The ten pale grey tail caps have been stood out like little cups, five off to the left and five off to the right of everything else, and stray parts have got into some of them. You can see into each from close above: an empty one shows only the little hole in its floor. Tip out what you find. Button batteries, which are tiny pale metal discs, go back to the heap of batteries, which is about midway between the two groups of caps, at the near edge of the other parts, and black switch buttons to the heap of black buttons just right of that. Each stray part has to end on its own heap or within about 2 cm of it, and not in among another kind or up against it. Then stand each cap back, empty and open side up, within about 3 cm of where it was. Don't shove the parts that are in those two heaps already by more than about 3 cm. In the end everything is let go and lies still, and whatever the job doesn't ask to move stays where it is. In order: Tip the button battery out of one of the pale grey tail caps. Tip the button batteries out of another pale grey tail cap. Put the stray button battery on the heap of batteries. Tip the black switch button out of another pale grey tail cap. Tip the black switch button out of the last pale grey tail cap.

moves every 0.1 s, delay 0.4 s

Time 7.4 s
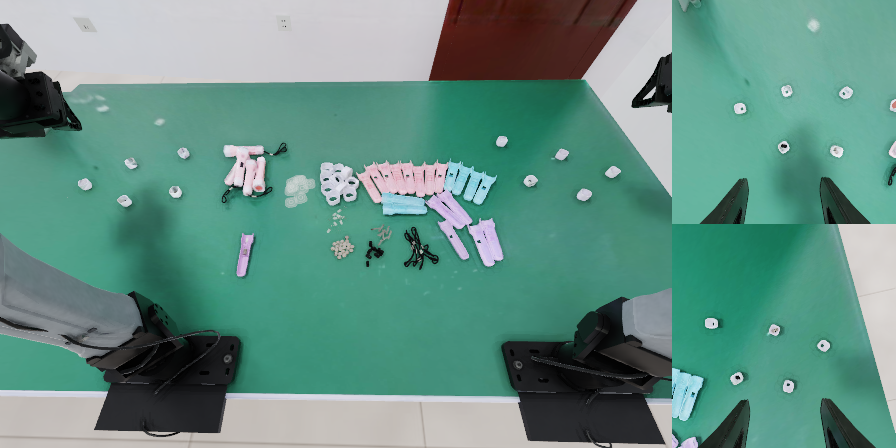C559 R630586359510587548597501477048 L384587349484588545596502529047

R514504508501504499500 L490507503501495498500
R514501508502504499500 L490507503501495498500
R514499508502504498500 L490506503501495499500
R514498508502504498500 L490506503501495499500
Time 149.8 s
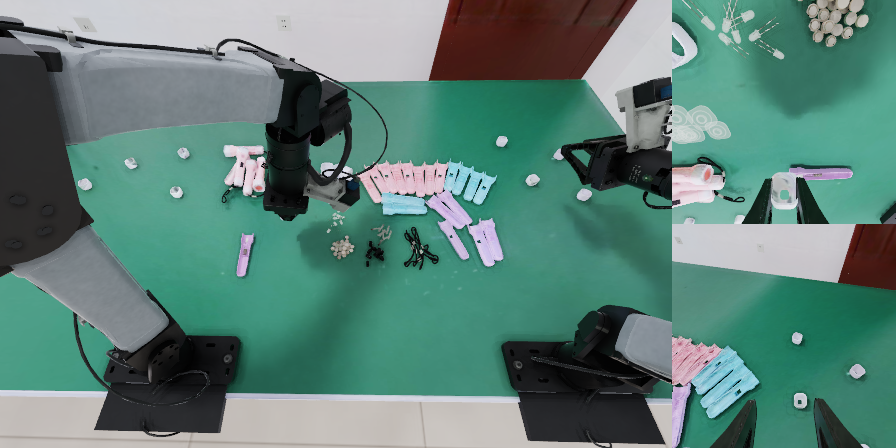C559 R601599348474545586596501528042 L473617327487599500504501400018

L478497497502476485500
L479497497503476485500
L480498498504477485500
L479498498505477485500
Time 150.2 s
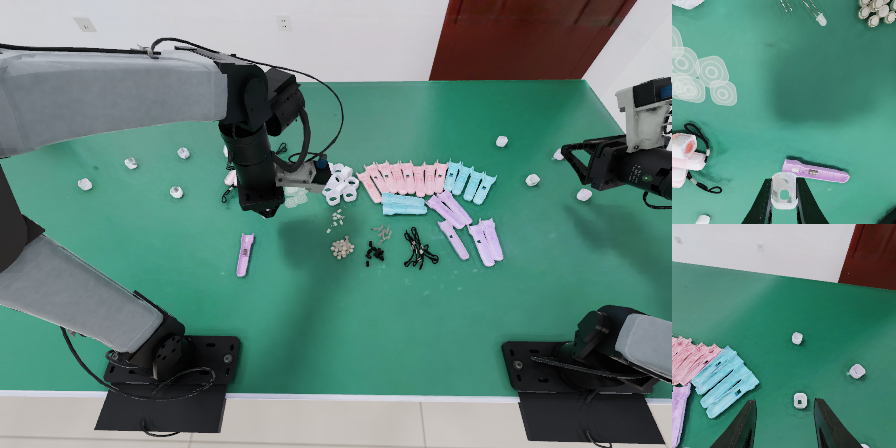C559 R601599348474545586596501528042 L464617328499600502530502405018

L479498498505477486500
L480498498506477486500
L480499498507477487500
L480499498507477487500
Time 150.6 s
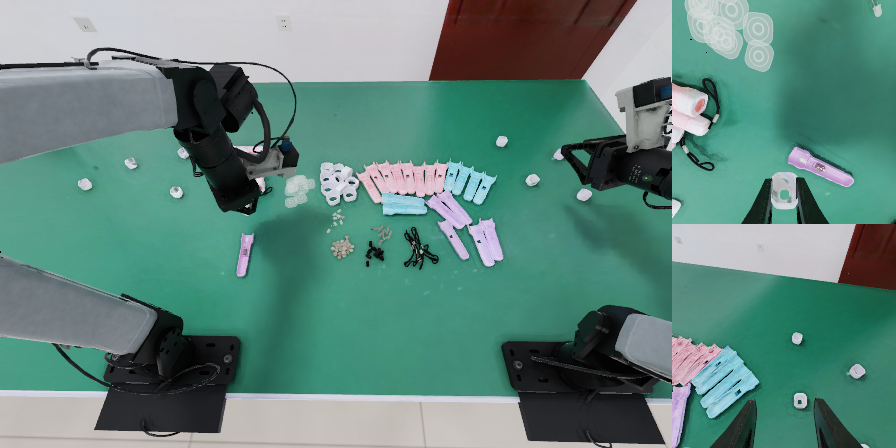C559 R601599348474545586596501528042 L455617330508599509554503416018

L480499499507477488500
L480499500508477488500
L480499499509477489500
L480499499510478489500
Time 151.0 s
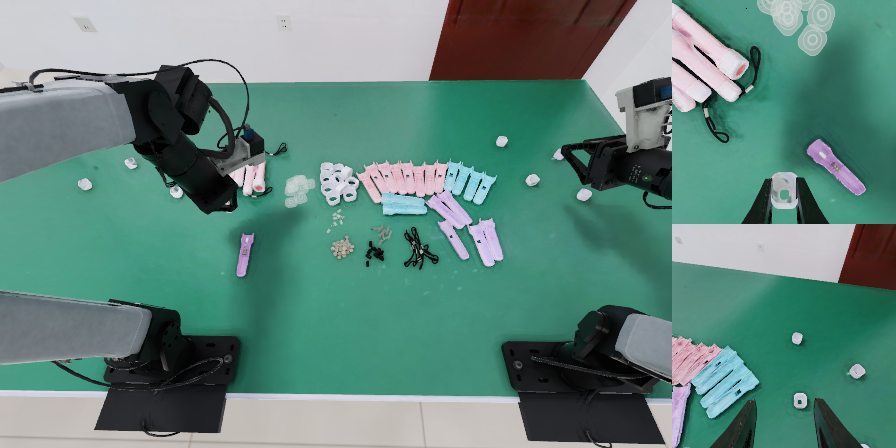C559 R601599348474545586596501528042 L447616331513597521574504433018

L480499500510478490500
L480500500510478491500
L479501500510477492500
L478501499510477492500
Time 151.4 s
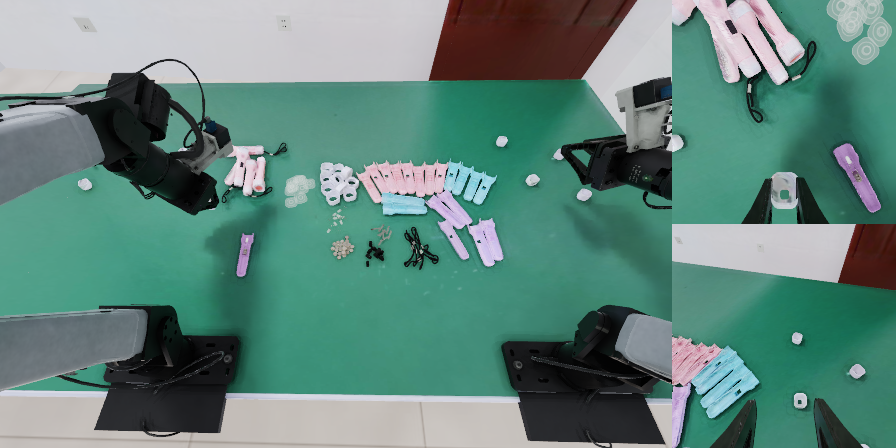C559 R601599348474545586596501528042 L438616333513593534589504454018

L477501499510477493500
L477501500511477495500
L476502500511476496500
L474502499510475497500
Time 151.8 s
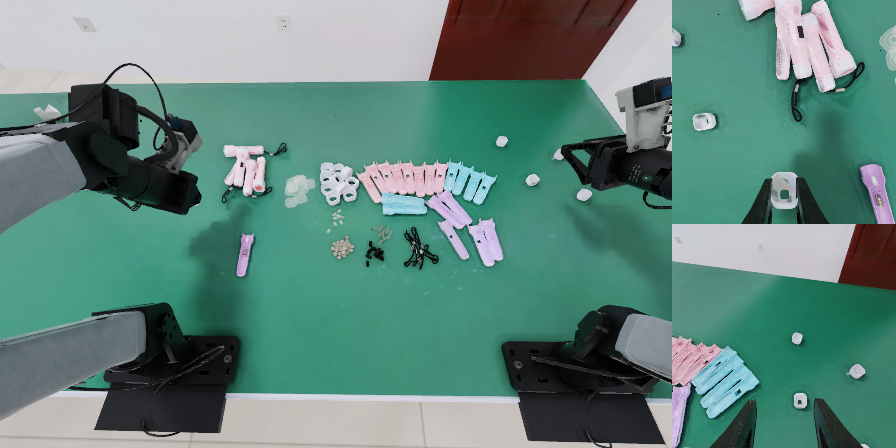C559 R601599348474545586596501528042 L430615335507588548597504478018

L472503498510475498500
L471503498510475499500
L470503498510474500500
L469503498510474501500
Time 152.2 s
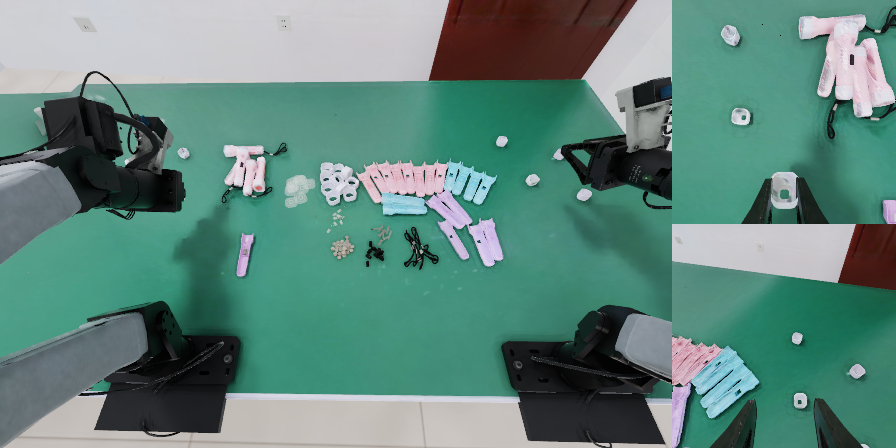C559 R601599348474545586596501528042 L422615337498581559600502502018

L468503497510473502500
L468504495509473503500
L467507495508473503500
L467509495507473504500
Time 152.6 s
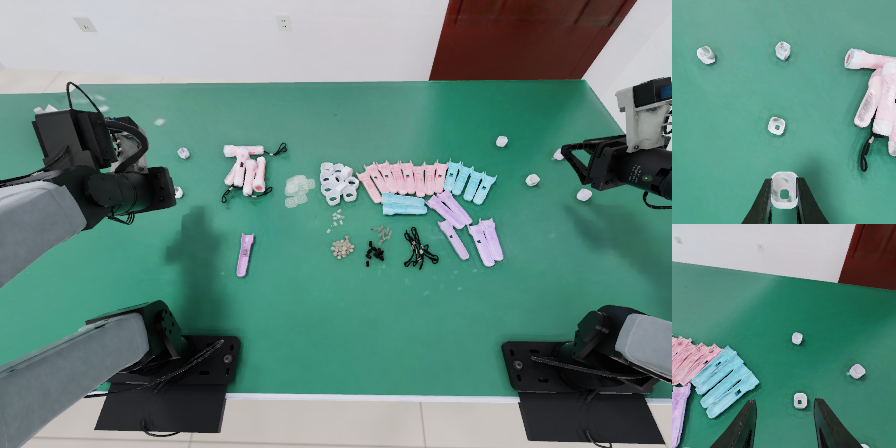C559 R601599348474545586596501528042 L414614339481572566597501526018

L467511494507473505500
L467512493507473506500
L467516494507475507500
L467520495507476508500
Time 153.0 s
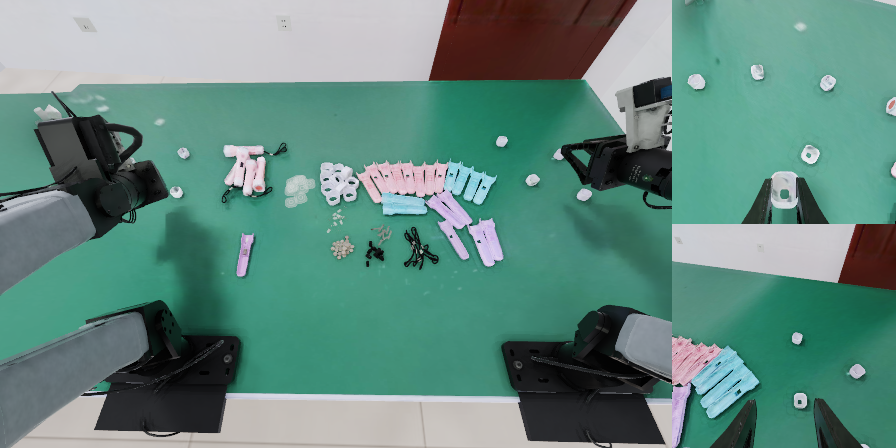C559 R601599348474545586596501528042 L404613342461563567586501550018

L472529495506483509500
L479534494504489508500
L485535491500494507500
L489531491498497506500
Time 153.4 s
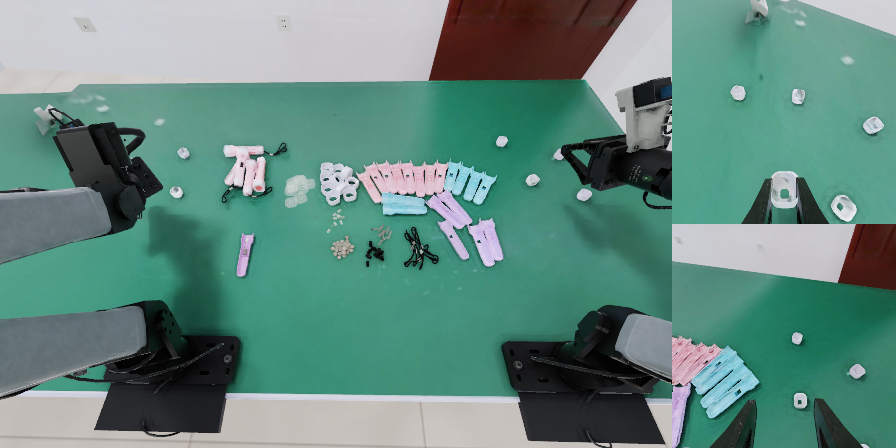C559 R601599348474545586596501528042 L393615345440550562571499571018

L491524491497498505500
L492520490496499505500
L493515491497500505500
L494513491497500505500
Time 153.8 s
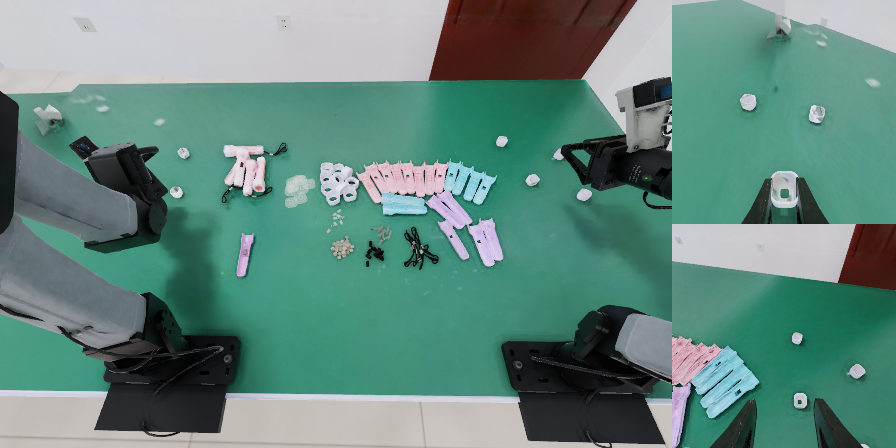C559 R601599348474545586596501528042 L388623348431539561565496576018

L495513491497500504500
L495512491497500504500
L494511491498500504500
L495509492497500503500
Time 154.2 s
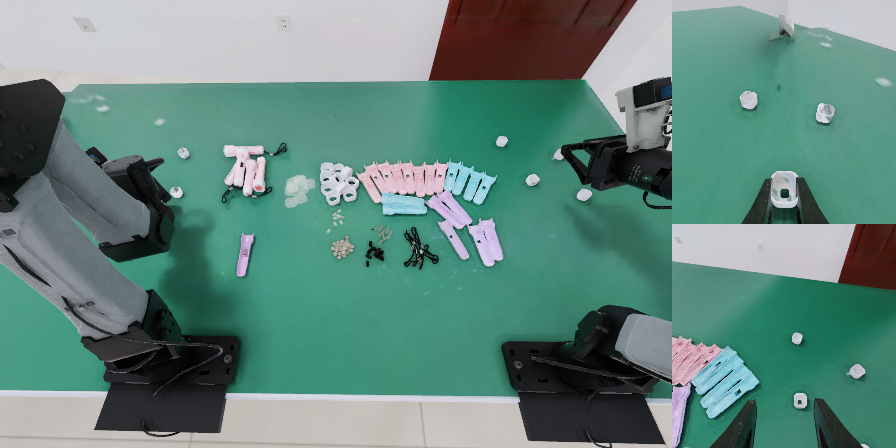C559 R601599348474545586596501528042 L386628349429535561564497577018

L497506492496500502500
L498501493498500502500
L498500493
L498501493
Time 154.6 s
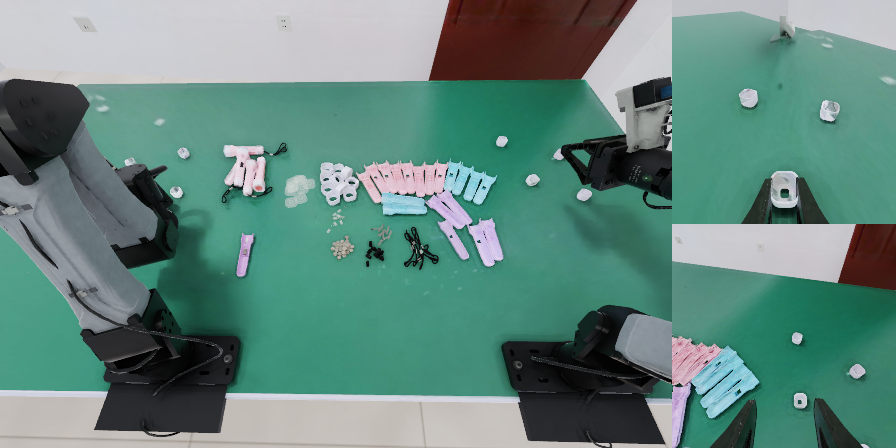C559 R601599348474545586596501528042 L385631349428533561564499577018

L498501493497500502500
L498501493497500502500
L498500493497500502500
L498500493
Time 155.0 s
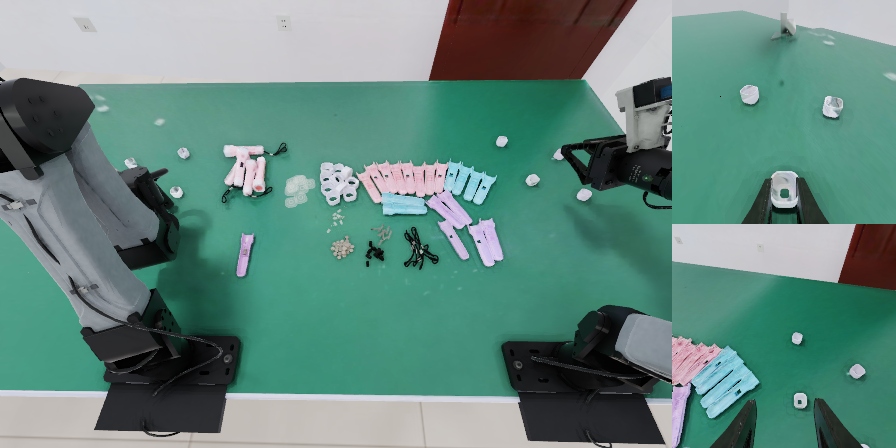C559 R601599348474545586596501528042 L385631349428532561564499577018

L498500493
L498500493
L498500493
L498500493
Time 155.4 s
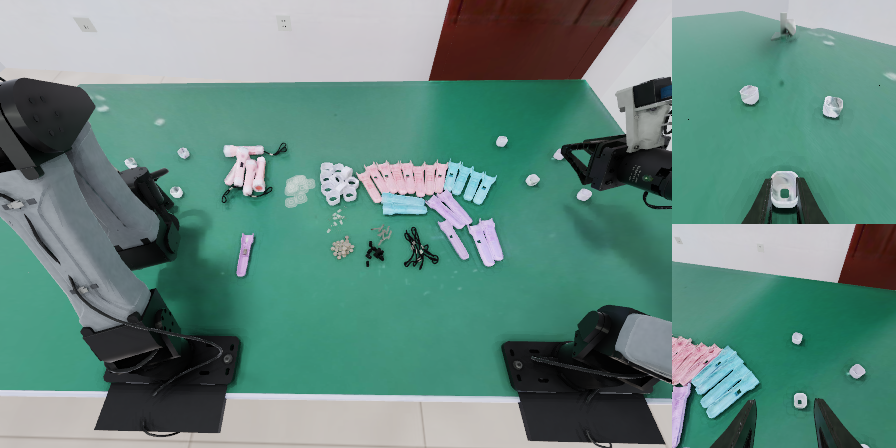C559 R601599348474545586596501528042 L385631349428532561564499577018

L499501494
L499501496
L500500497
L500500498
L500500498
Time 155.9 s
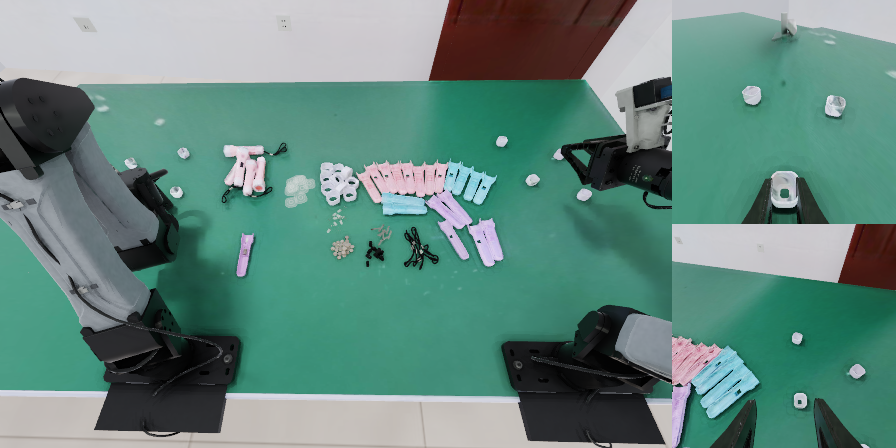C559 R601599348474545586596501528042 L384631348427532561564501577018

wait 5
L500500499500500499525
L500500499500500499525
L500498502501501500513
L502498504
